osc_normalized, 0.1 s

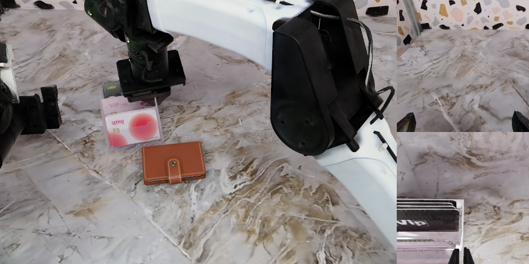R 363 94 64, 28 5 -96, 30 -95 4, 4. L 333 314 97, 95 14 -27, 14 -99 -4, 91. Camera -120 -14 517, 67 4 -74, 5 -100 -1

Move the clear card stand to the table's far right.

[0.000, -0.001, -0.002, 0.000, 0.000, 0.000, 0.96, 0.000, 0.000, 0.000, 0.000, 0.000, 0.000, -1.00]
